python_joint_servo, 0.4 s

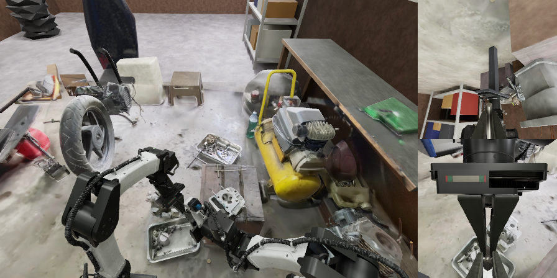R joints 61 85 26 40 5 2, 209 78 441, 54 78 -31, 82 -57 0, 10. L joints -16 102 73 -76 36 -66, 225 101 422, -37 -51 -78, 82 -57 -1, 5. Camera -84 -14 1118, 70 5 -71, 8 -100 1
right.servo_j([1.070, 1.477, 0.461, 0.699, 0.092, 0.032])
right.gripper.move(0.010)
left.servo_j([-0.283, 1.772, 1.272, -1.330, 0.633, -1.157])
left.gripper.move(0.005)

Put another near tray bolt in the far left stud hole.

right.servo_j([1.071, 1.473, 0.461, 0.688, 0.093, 0.033])
right.gripper.move(0.005)
left.gripper.move(0.021)
